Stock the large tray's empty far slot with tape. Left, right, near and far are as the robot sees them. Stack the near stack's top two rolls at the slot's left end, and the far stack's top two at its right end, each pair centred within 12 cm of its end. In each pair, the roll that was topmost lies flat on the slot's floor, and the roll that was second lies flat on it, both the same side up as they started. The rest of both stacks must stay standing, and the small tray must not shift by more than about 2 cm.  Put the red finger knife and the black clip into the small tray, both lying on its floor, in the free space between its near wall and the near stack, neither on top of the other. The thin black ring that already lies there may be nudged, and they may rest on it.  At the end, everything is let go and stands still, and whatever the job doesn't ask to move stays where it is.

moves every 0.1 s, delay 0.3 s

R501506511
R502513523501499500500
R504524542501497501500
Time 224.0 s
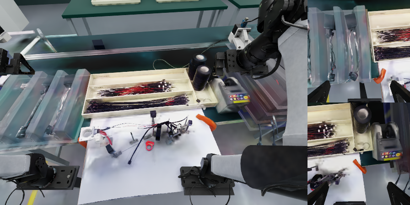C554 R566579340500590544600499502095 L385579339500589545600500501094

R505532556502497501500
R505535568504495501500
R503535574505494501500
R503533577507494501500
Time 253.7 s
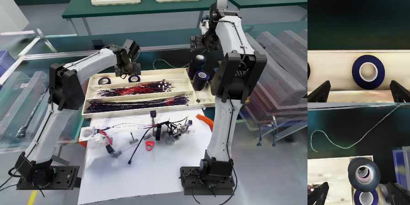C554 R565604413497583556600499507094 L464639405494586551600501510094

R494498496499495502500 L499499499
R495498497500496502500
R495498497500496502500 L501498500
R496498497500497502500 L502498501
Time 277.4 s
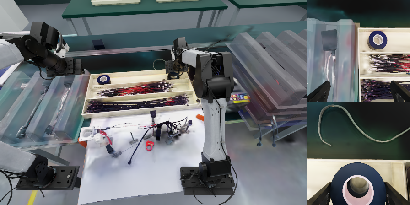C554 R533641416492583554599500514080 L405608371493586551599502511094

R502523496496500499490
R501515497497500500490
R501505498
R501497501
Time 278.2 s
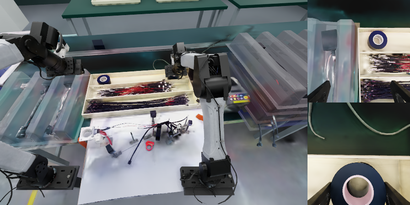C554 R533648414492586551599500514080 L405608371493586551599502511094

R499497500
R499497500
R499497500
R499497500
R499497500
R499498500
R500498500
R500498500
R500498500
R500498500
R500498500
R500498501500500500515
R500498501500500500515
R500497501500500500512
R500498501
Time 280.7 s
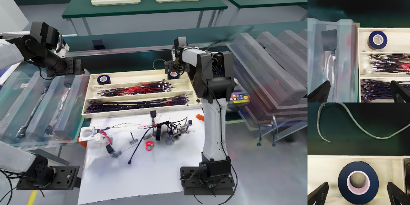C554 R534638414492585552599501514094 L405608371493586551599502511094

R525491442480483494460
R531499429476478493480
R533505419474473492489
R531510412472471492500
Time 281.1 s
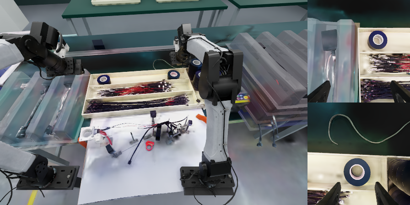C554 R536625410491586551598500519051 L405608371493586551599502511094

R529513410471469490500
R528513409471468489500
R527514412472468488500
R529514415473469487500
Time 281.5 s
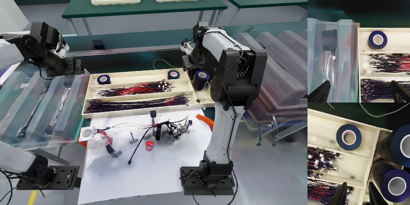C554 R549621392490594531592497539036 L405608371493586551599502511094

R523525434478476489500
R516536451483483492500
R508541468488490495500
R505540482492494497500
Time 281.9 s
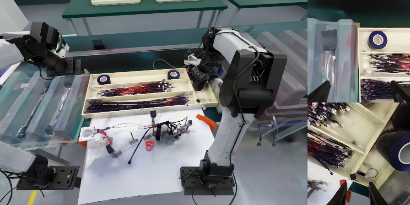C554 R558623371495599509578498563036 L405608371493586551599502511094

R504525492496497498500
R503515495497498498500
R503511492496499498500
R502511489495499499500
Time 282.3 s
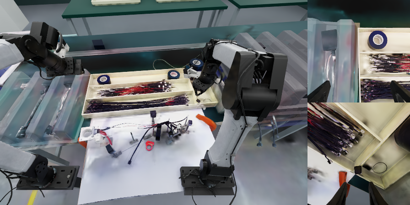C554 R560632362498600499571502570036 L405608371493586551599502511094

R502511487494499499500
R502510486493499499500
R502508488494499499500
R501506491495500499500
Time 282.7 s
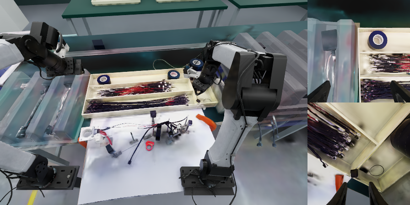C554 R561633364499600502570499571036 L405608371493586551599502511094

R500506492496500500500
R500504494497500500500
R499503496
R499502498
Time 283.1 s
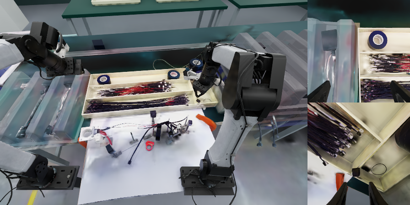C554 R561635362500600499570500571036 L405608371493586551599502511094

hold
hold
hold
hold
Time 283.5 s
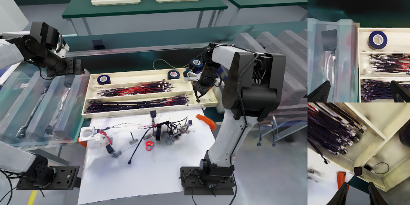C554 R561635361500600497570502571036 L405608371493586551599502511094

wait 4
R500503501
R500506500500502500500
R500507500
R500508502501503500500
R501507504502503500500
R501506504502504500500
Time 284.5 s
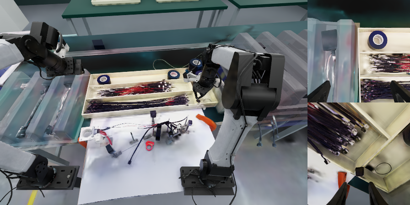C554 R561637360500600495570503571036 L405608371493586551599502511094

R501507504502504500500
R501508505503504500500
R501507505503504500500
R501507505503503500500
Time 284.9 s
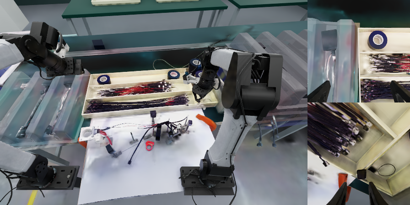C554 R561639359500600494571504570036 L405608371493586551599502511094

R501507506503503500500
R501507506503502500500
R501507506502502500500
R501507506502502500500
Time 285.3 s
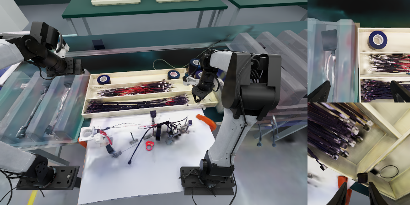C554 R561642358500600495572504569036 L405608371493586551599502511094

R501507506503502500500
R501506505503502500500
R501505506503502500500
R501505507503502500500
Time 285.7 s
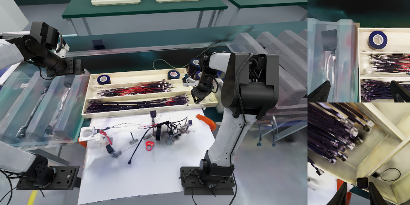C554 R561644358500600494572504569036 L405608371493586551599502511094

R500500500500500500500
hold
R500499501
R500498501
R500497501
R500496501
R500495501
R500495501
R500495501500500500472
R500495501500500500471
R499496501500500501485
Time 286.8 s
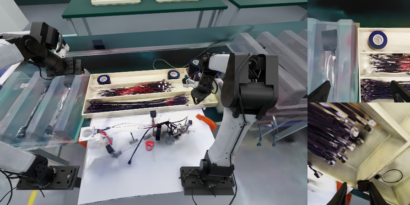C554 R561645358500600494572504569036 L405608371493586551599502511094

R499496503501500500492
R499496505502500500492
R499497505502500500492
R501489504
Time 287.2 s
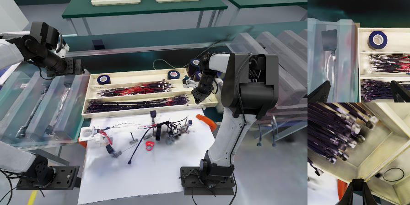C554 R561645357500600493572505569016 L405608371493586551599502511094

R502480503
R511480505501486499490
R518484506500472498490
R527491507499459497490
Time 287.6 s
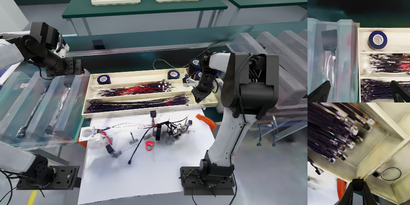C554 R561643358500600494572504569016 L405608371493586551599502511094

R531497507498451495490
R534502509497446494490
R536503509497444494490
R534501510498449495490
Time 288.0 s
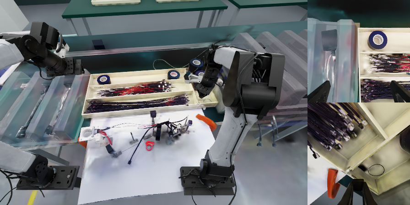C554 R566637362502600497554501584016 L405608371493586551599502511094

R532500509498455495490
R520501506498469496490
R511502503498480497490
R505503500498489498490
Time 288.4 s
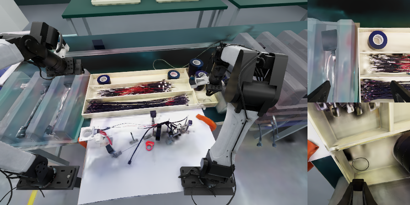C554 R576638366507600498510501600016 L405608371493586551599502511094

R503502499499494498490
R503502499499496499490
R503502499
R503502499
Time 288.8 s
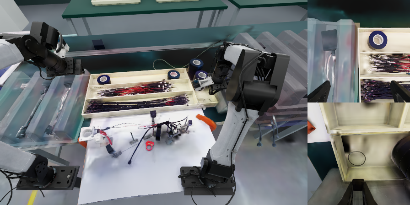C554 R579638368509600499490502599016 L405608371493586551599502511094

R502502499
R502501499
hold
hold
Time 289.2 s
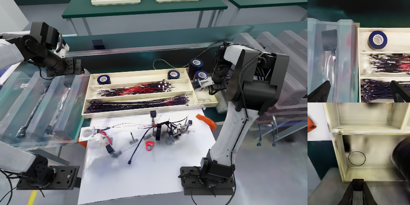C554 R579638368509600499487502599016 L405608371493586551599502511094

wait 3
R500511499
R501521499
R501530498
R501533499
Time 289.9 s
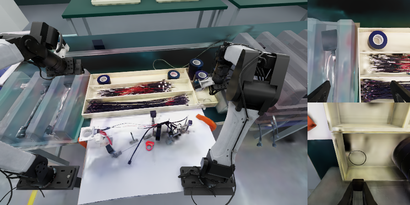C554 R579638368509600499487502599016 L405608371493586551599502511094

R501529501
R501525503
R501523504
R500523503
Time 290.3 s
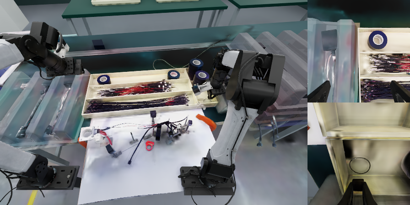C554 R579646366509600497487504599016 L405608371493586551599502511094

R500517502
R500510501
R500504501
R500502500
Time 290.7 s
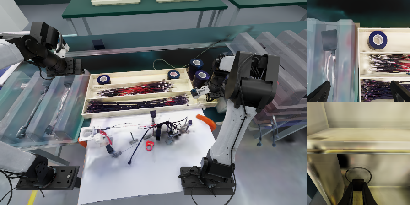C554 R580653367509600498487503599016 L405608371493586551599502511094

R499502498
hold
hold
hold
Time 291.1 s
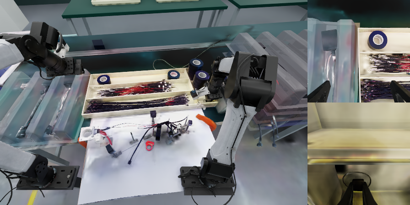C554 R580655367509600499487502599016 L405608371493586551599502511094

hold
hold
R500498500500501499514
R500498500500501499508
R500498500500501500505
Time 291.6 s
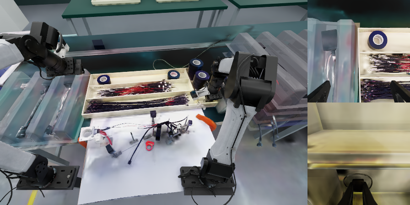C554 R580655367509600499487503599016 L405608371493586551599502511094

hold
hold
hold
hold
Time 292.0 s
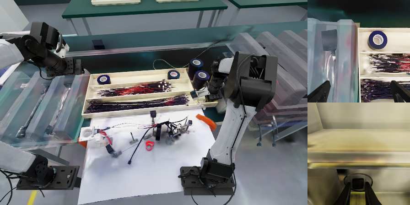C554 R580655367510600499487503599024 L405608371493586551599502511094

R499486500
R499474500
R499461501
R499451502
R492442500502502502500
R485439495501504505500
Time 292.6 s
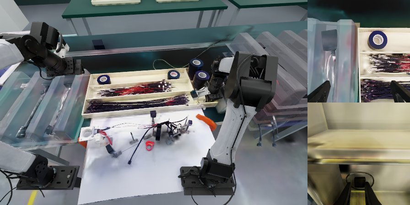C554 R580653366509600497487504599024 L405608371493586551599502511094

R473441490499507507522
R462444487499508509522
R443456483500514505513
R430466480501520501500
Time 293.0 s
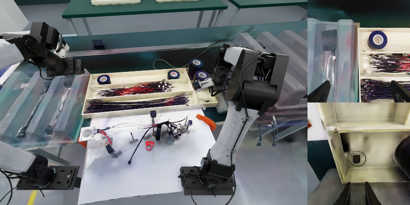C554 R579637368509600500490501599028 L405608371493586551599502511094

R422476476503525497500
R423485473503529494500
R433491470506533494500
R440492470510535494500
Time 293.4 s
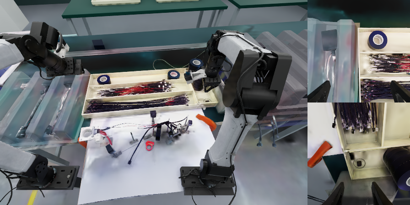C554 R562624364507600501500499600045 L405608371493586551599502511094

R446492467513535495500
R448490469516535495500
R452491469519535499500
R455493468520535501500
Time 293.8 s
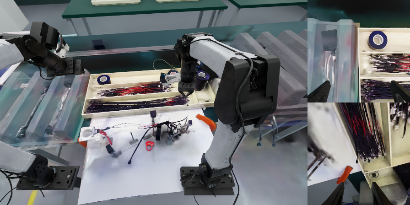C554 R537622353513599501522496598045 L405608371493586551599502511094

R461495465522535504500
R462494465524534506500
R467496464524534509500
R469496464524534512500
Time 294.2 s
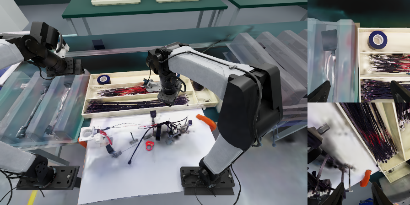C554 R520620339519598510545482587045 L405608371493586551599502511094

R474498465524533516500
R476498464524532519500
R480499465523532522500
R481499466522532525500
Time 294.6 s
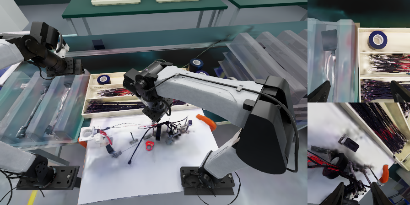C554 R509620322519595524566470569045 L405608371493586551599502511094

R484501468520532529500
R486501468519532533500
R489510473518529533500
R490517478517526531500
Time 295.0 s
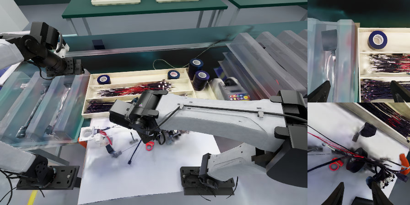C554 R504621306510592537584472547045 L405608371493586551599502511094

R493528490514520523500
R492533498511515518500
R491536504510510514500
R490538505509506511500
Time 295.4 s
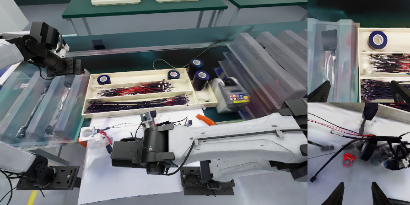C554 R504628294498587549596488526045 L405608371493586551599502511094

R489534504508503510500
R488529505508502509500
R486515505507501509500
R486505505506501508500
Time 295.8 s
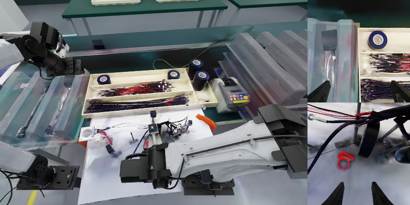C554 R506641293498584554598492516045 L405608371493586551599502511094

R487498505505501507500
R491497504505501505500
R494497504504500504500
R495498504504500503500
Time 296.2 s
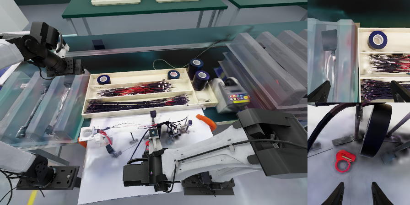C554 R505647293495582556599496515045 L405608371493586551599502511094

R496498504503500502500
R498499503
hold
hold
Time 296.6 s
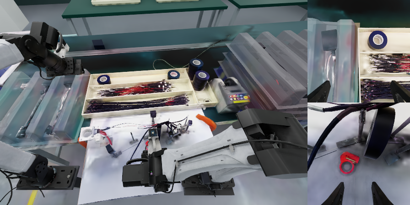C554 R503647293493581558599499514045 L405608371493586551599502511094

hold
hold
R497505503
R493509507
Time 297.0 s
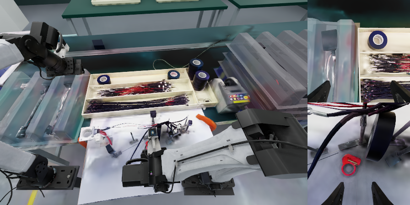C554 R503647294492580559599500514045 L405608371493586551599502511094

R489512510
R487512512500500500500
R487509511
R488506510
R489503509
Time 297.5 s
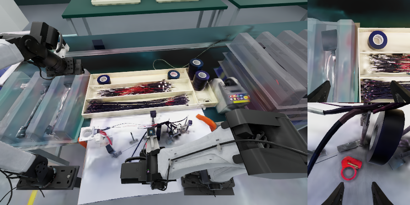C554 R501650296494580560599498513045 L405608371493586551599502511094

R491503509
R493502506
R495502503
R497501500
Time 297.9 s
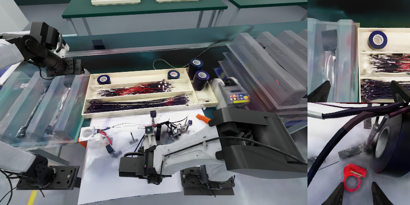C554 R499652299494580560599498513045 L405608371493586551599502511094

R498501500
hold
hold
hold
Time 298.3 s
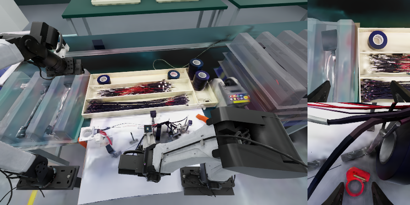C554 R498652300493579560599499513045 L405608371493586551599502511094

hold
hold
hold
hold
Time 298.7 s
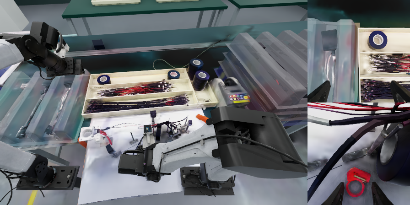C554 R498652300493579560599499514045 L405608371493586551599502511094

R500502499
R500503499
R500504499
R500505500
R500505500
R500504500
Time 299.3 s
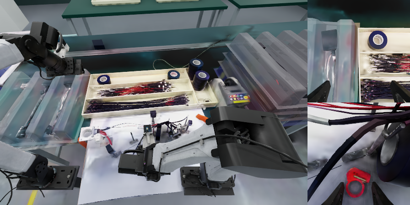C554 R498653300493580560599498514045 L405608371493586551599502511094

R500504500
R501505500
R502506500
R500500500500500500500
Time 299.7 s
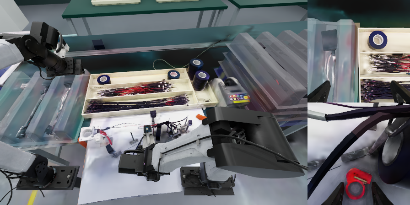C554 R498654300493580560599499514045 L405608371493586551599502511094

R500500500
hold
hold
R501500500500500500469
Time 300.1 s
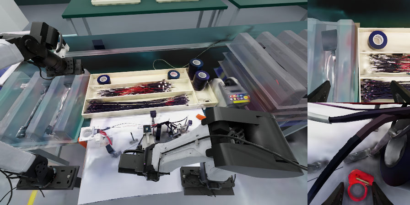C554 R497654301491579560599500514045 L405608371493586551599502511094

R501500500500500500469
R501500499500500500482
R501500499500500500487
R501500499500500500487
